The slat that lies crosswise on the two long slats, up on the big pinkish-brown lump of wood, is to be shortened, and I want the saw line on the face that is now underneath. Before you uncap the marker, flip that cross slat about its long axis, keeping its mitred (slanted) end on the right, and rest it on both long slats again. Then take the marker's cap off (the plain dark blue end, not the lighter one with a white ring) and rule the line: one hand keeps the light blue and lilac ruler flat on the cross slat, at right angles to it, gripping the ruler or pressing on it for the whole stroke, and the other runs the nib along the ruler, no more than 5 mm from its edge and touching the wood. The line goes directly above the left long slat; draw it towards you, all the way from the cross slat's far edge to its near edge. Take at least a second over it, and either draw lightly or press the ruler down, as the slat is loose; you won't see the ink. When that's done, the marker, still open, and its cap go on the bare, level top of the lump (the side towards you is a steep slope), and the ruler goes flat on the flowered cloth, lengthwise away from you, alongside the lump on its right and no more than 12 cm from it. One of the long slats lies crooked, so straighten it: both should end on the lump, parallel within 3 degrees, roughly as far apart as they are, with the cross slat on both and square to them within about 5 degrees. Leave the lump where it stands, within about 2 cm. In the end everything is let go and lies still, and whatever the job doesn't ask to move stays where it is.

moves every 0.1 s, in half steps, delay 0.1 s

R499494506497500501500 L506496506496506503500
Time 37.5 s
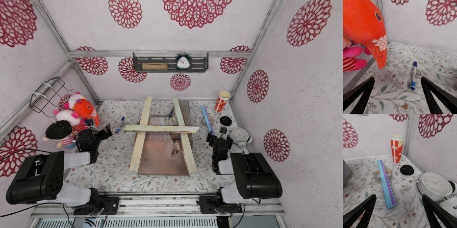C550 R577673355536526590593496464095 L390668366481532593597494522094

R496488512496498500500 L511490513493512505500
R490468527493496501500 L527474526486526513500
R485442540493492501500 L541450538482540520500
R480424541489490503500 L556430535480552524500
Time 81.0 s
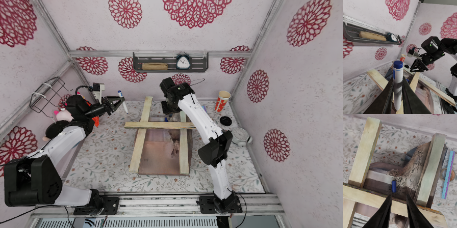C550 R503637369488590542598503522032 L441611369584498554551470419014

R646458515520504513500
R636468505525500513500
R629472501528498511500
R627482489532498508500
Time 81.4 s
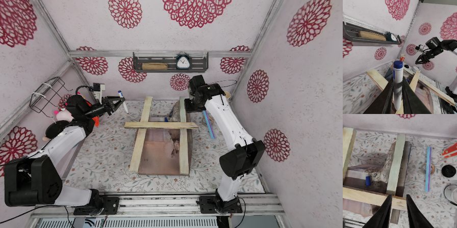C550 R531632368489587548599505512032 L442611369584498554551470419014

R626488482535498507500
R621496470538498502500
R617498463539500499500
R605512461540498494500
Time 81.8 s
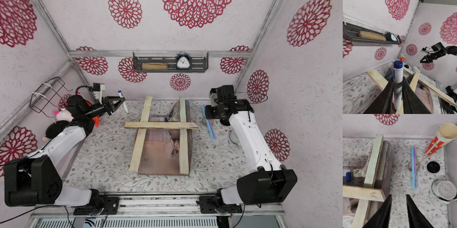C550 R554633359492580559600506506032 L442611369584498554551470419014

R598520462541498492500
R574544494534494491515
R555562525529492493515
R528584565522490494524
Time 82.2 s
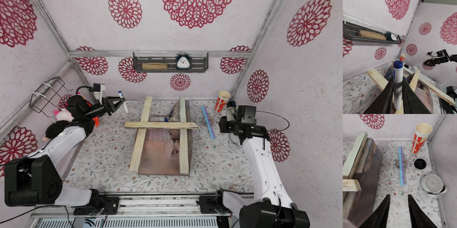C550 R571640350498572570600503501042 L442612369584498554551469419014

R517604586518490496516
R506618590515490497509
R501624582514492499500
R497616564517494498500
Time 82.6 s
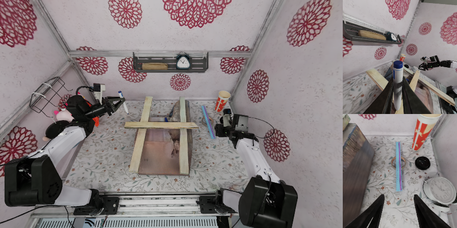C550 R574661356497571570600502502062 L442612369584498554551469419014

R493606555520494497500
R494574545520496497500
R498548538519498499500
R500512534519498499500
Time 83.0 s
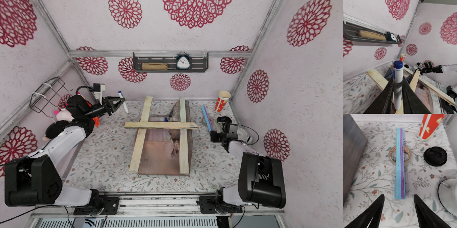C550 R573680359496571570600502504062 L442611369584498554551470419014

R501498528514500499500
R500500521509498500500
R500506513
R500510509
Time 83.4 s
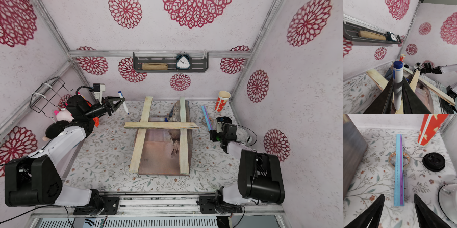C550 R573680363497566575600500505062 L442611369584498554551470419014

R499514506
R498512504
R498506504
hold
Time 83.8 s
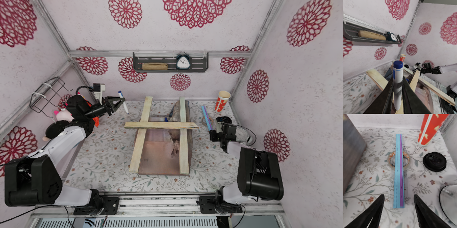C550 R573682364497566575600500505062 L442611369584498554551470419014

hold
hold
hold
hold
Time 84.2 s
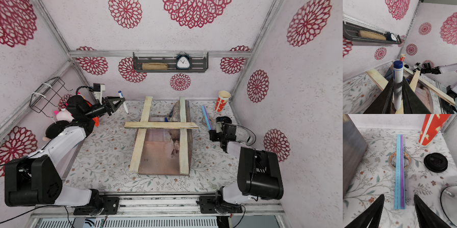C550 R573682364495565576600501505062 L442611369584498554551470419014

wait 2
R500504504
R499510511
R499520527
R500524541
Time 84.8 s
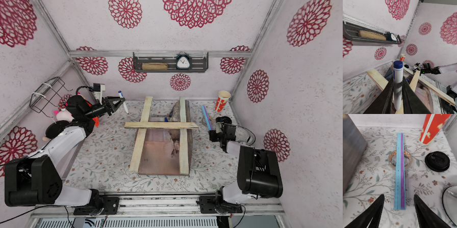C550 R572684364495566575600501506062 L442611369584498554551470419014

R499520552
R500510559508500498500
R503502554509502496500
R504500548509502496500
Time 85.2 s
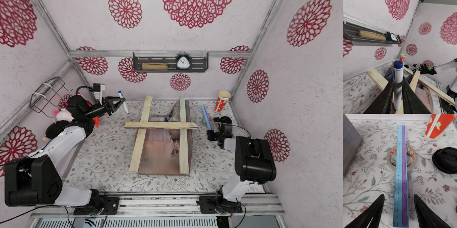C550 R571691369493568573600502507062 L442611369584498554551470419014

R505500541506504497500
R505502537506504497500
R507500533506504497500
R505498528506504497500
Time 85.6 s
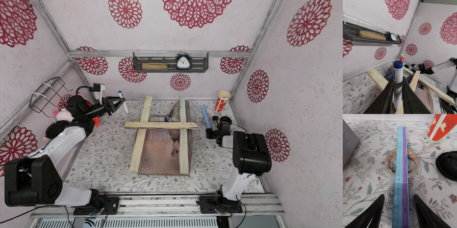C550 R571693374493567574600502508062 L442611369584498554551470419014

R506494523505504496500
R505490521505504496500
R507488517504504497500
R509490514504504497500
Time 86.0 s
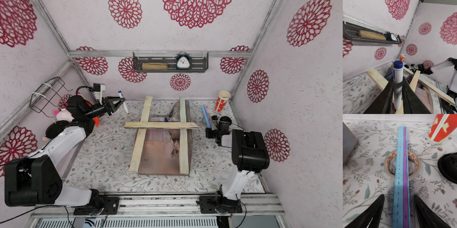C550 R571694375493567574600502508062 L442611369584498554551470419014

R508492511504504497485
R508494511504504497485
R507494508501504498491
R505494507
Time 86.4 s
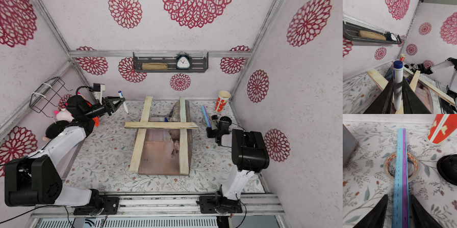C550 R571693376493566575600501508048 L442611369584498554551470419014

R503496504
hold
R498506495498500499479
R498506495497500501479
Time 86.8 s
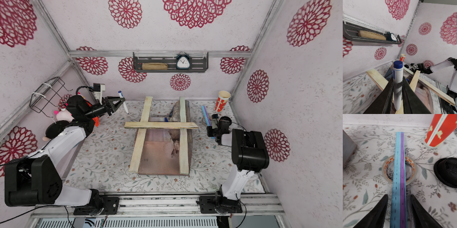C550 R572692378495565576600500506043 L442611369584498554551470419014

R498504495497500501488
R498504495
R498504495
R498504495
R498504495497500501481
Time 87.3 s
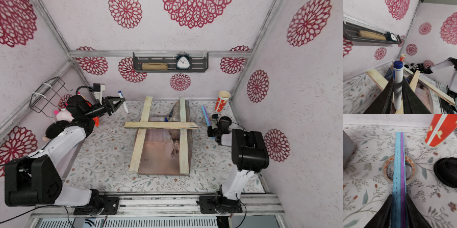C550 R572692378495565576600500506029 L442611369584498554551470419014

R498504495497500501481
R498492495497500501472
R498480495498500499472
R499446493500500500472
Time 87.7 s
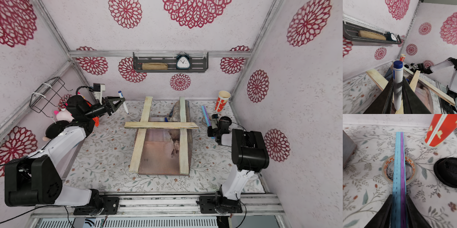C550 R572692378495565576600500506028 L442611369584498554551470419014

R499414490
R500372491
R503340495510502499490
R504324488512504499490
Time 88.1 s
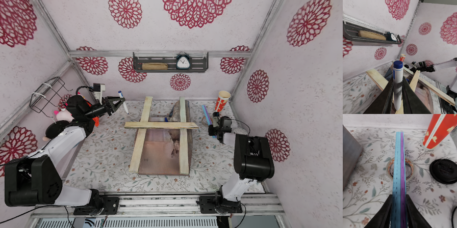C550 R571682375495567574600501506028 L442611369584498554551470419014

R503328477509504500490
R496344466504506500490
R489356462502506501490
R457390454
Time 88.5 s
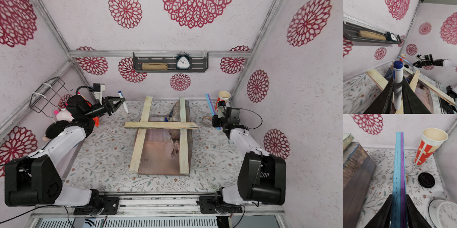C550 R571655374496562579600500505028 L442611369584498554551470419014

R427418449500504500490
R393452442500506500490
R379468442503508499490
R377476445504514500490
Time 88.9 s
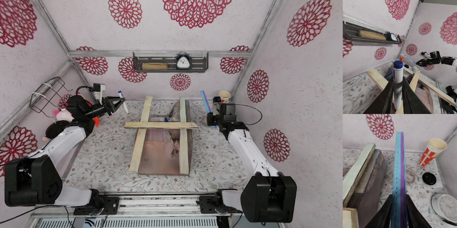C550 R555644366494563578600500507028 L442611369584498554551470419014

R383486443504518500490
R390486447504522500490
R393484449507524499490
R389476453511524501490
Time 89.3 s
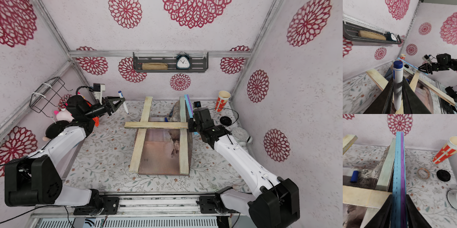C550 R530644356493564576600499510028 L442611369584498554551470419014

R380468460512526502490
R380466465512526504490
R385468465512526504490
R390472463512526504490
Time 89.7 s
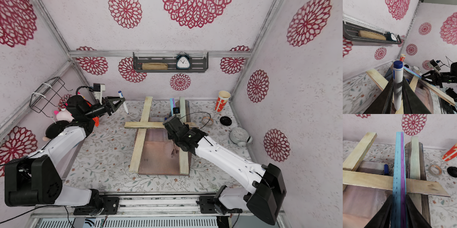C550 R508643347495564577600498509028 L442611369584498554551470419014

R391474462511524501490
R393478463509522500490
R396482464509522500490
R416492475504520500490
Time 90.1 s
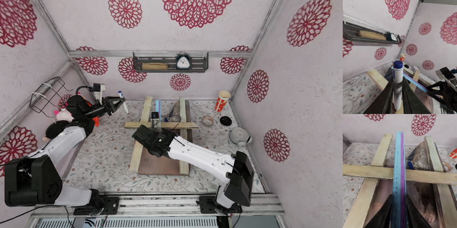C550 R481640338497562578600499504028 L442611369584498554551470419014

R432504486503518499490
R456514497499516497490
R468518505497512496490
R480514507498510495490
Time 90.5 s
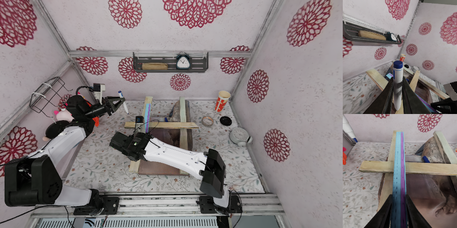C550 R466643334500564577600500500028 L442611369584498554551470419014

R487508507500506496490
R496502507
R500498504
R500494504
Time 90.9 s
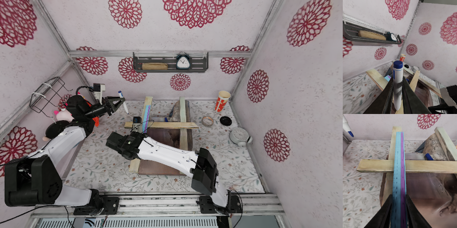C550 R464645335503565576600498497028 L442611369584498554551470419014

R499494506
R499494506
R499494506
R499494506
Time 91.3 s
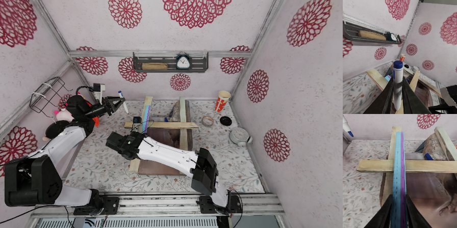C550 R464645335504565576600498497028 L442611369584498554551470419014

R502496505
R503496504
R503498504
R503498504
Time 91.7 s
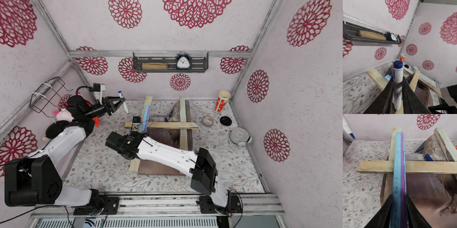C550 R464645335504565576600498497028 L442611369584498554551470419014

hold
hold
hold
hold
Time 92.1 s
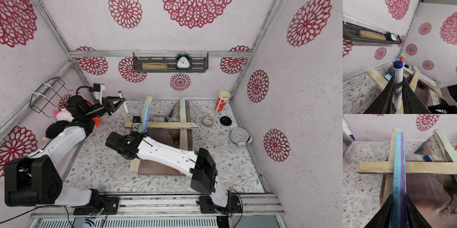C550 R464644335504564577600498496028 L442611369584498554551470419014

R498504499 L503502499
R499508497 L504504500
R499516497497498501490 L519512499
R500524496 L530522498
R500528496496498500490 L546532500
R501524494 L551536503
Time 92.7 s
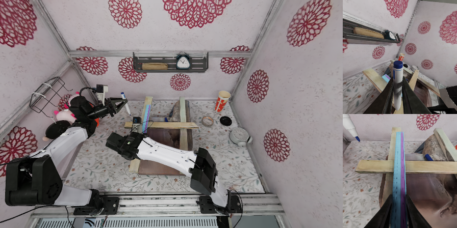C550 R464646335505564576600497496028 L446614368585498552549469419014

R498514495 L549534506504496500490
R500512496 L543536509504494500490
R498506495 L533534511504492500490
R500504496 L527530510506492501490
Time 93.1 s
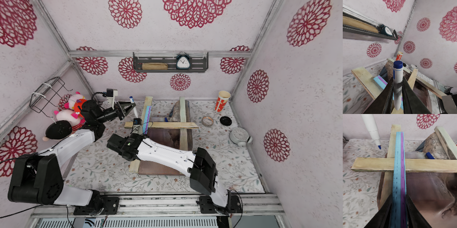C550 R464648336505564576600496496028 L455619367586499550547468418014

R501504494 L518524510506492501490
R501504494 L510520510506494501490
R501504494 L503516511505494503490
R501504494495498502490 L501512510505494503490
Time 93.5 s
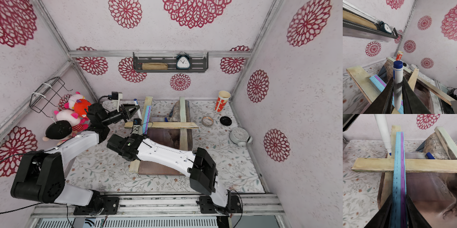C550 R464648336505564577600497496028 L459623367586499551548468419014

R501504494495498502490 L500508509505496503490
R502504492495498502490 L499508506
R500504491495498502490 L499508506
R501502494494498499490 L499508506
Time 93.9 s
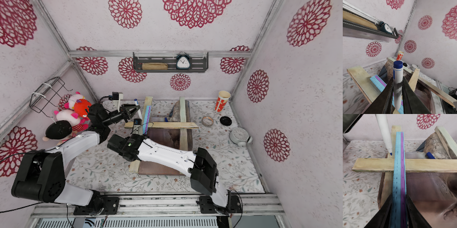C550 R464648336504564577600498496028 L459623367585498552549469419014

R502504496 L499510506
L499508506
R499502497 L498506504
R499502497
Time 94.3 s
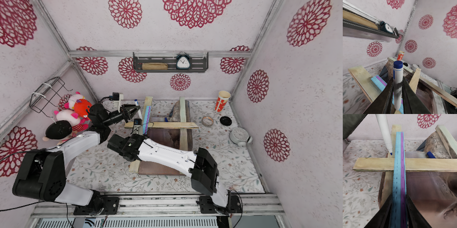C550 R464648335503564576600499497028 L459624368585499553550470419014

hold
hold
hold
hold
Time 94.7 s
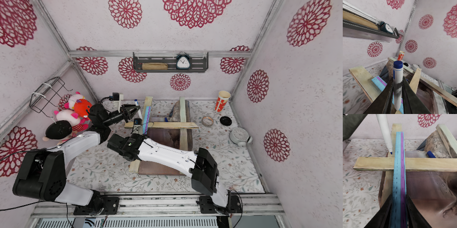C550 R464648335503565576600499497028 L459624368585498553550471419014

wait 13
L503502499
L505504496
L507508495
L507506495
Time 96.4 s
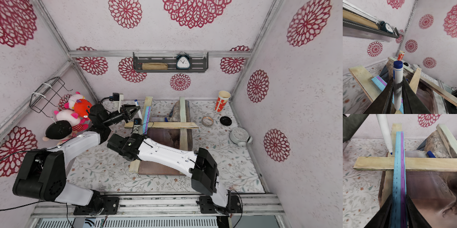C550 R464648335503566575600498497028 L459625368585499553550470419014

L506502497
L505502498
L503502499
L503506499
